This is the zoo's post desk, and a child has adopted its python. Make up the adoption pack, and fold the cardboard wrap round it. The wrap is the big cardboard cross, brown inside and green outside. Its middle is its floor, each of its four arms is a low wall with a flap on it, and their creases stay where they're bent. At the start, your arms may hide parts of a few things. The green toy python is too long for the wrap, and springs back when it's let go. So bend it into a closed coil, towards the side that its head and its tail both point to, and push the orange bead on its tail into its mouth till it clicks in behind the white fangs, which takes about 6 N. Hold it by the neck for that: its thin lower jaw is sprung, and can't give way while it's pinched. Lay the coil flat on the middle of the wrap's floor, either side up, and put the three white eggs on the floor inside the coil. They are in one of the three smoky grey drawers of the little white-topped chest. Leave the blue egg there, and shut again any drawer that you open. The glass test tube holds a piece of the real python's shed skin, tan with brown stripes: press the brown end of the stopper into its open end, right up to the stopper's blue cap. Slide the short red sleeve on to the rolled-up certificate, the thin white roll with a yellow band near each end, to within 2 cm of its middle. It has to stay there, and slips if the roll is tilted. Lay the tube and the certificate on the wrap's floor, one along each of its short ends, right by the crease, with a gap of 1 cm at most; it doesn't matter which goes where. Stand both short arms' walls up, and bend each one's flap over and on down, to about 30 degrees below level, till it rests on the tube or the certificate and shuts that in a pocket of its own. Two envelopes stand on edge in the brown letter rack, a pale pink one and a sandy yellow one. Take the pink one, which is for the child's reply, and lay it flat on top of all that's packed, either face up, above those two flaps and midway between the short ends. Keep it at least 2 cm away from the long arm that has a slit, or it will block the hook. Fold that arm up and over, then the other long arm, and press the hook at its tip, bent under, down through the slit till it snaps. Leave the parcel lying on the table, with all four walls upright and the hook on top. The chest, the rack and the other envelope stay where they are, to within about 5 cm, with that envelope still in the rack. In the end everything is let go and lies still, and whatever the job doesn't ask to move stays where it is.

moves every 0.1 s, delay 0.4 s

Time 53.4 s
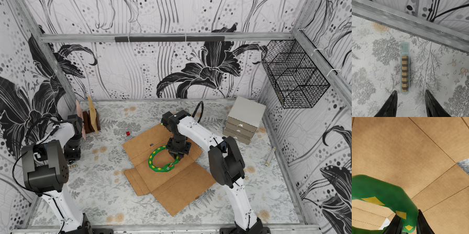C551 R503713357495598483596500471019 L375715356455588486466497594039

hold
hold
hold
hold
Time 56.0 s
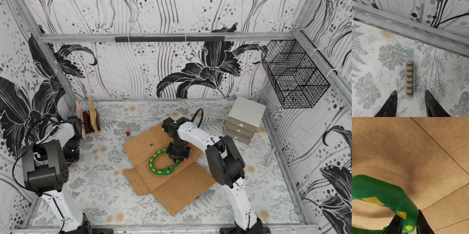C551 R503723358493599486596503471019 L374715355453587483465499594039

R503516497497500498490
R503516496497500497490
R503514497497500498490
R502509498
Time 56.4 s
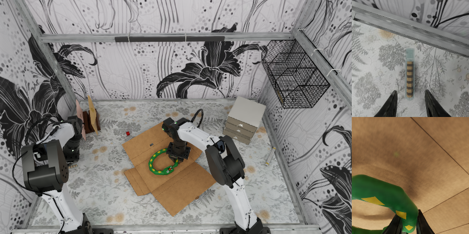C551 R503723358492599486596503471019 L374715355453587483465499594039

R501504499
hold
hold
R501500499500500499514
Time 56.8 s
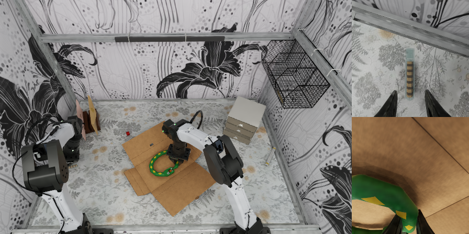C551 R503727357494598484596501471019 L374715355453587483465499594039

R501500499500500499514
R501500499499500499512
hold
hold
hold
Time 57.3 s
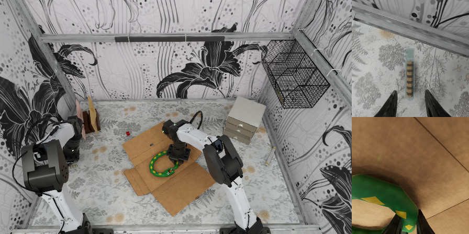C551 R503727357494598484596501471031 L374715355453587483465499594039

R501491500
R500483500
R500474501
R500470500
R512464503505501498500
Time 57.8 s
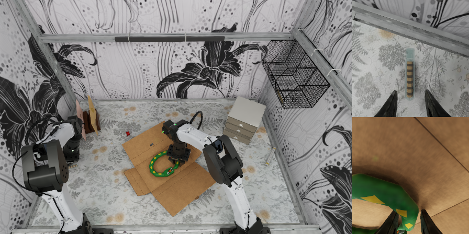C551 R503727357494598483596500471031 L374715355453587483465499594039

R523458507509502496500
R537455513516503492500
R548454519522504490500
R554459521525504488500
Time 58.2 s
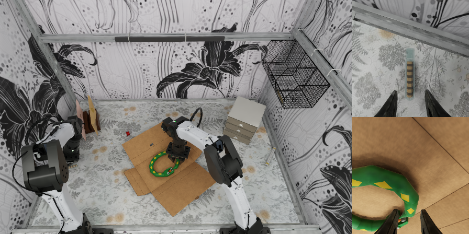C551 R503722357495598483596500471031 L374715355453587483465499594039

R554464525526504488500
R552468529528504488500
R552469532529503489500
R552469533530503489500
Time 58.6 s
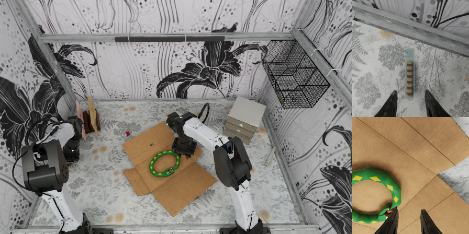C551 R515711360503600496594496467031 L374715355453587483465499594039

R551468534531503489500
R550469535532502489500
R549470535532502489500
R549471536533502489500
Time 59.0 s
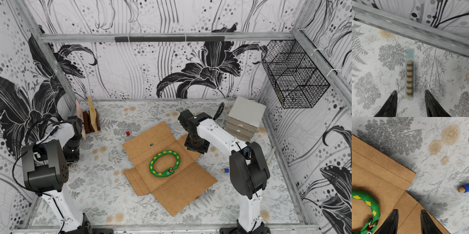C551 R532706365515597517592492462031 L374715355453587483465499594039

R549471538534502489500
R549471538535502489500
R548470539536502490500
R547468540536502490500
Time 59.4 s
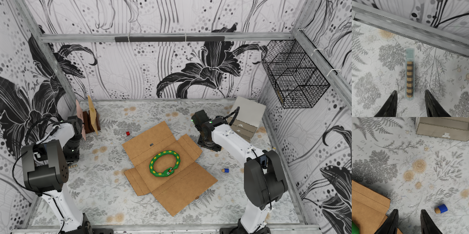C551 R548702371527589537590491457031 L374715355453587483465499594039

R546465540537501490500
R538463537534501491500
R530461533531500493500
R516460527526500495500
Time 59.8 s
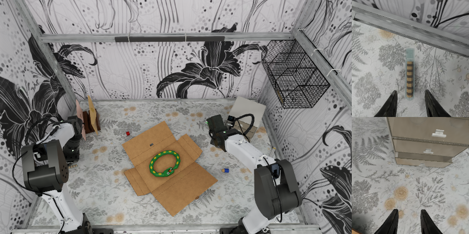C551 R565703377536575555588492453031 L374715355453587483465499594039

R507463520521500497500
R501468514516500498500
R501472509512500499500
R501476506510501499500
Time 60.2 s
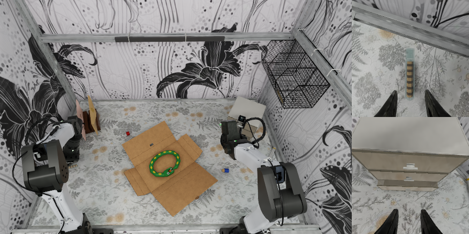C551 R577702384542561567587495451031 L374715355453587483465499594039

R501477505510501500500
R501480504509501500500
R500486503507500500500
R500493502503500500500
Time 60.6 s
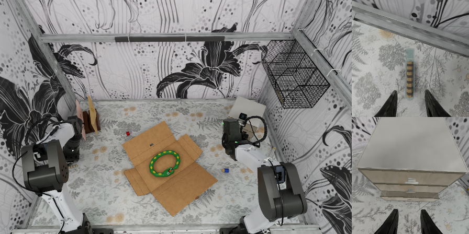C551 R577699386542556571587496451031 L374715355453587483465499594039

hold
hold
hold
R504505506500500500507
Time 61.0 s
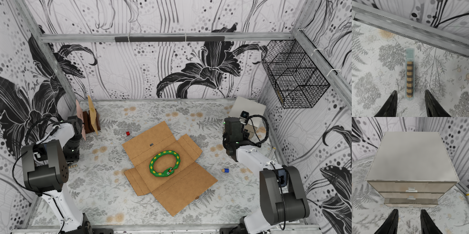C551 R577693387543550575587500450031 L374715355453587483465499594039

R509508511500500500507
R511510514
R510513515
R505510515
R502506516
